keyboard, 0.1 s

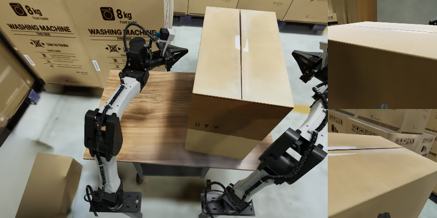R 433 446 512, -60 -3 80, 78 -22 58, 0. L 68 491 590, 96 -7 27, 27 -1 -96, 0. Camera 891, -2 83 55, 100 2 0

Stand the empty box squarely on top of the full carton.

R> d3 L> a2
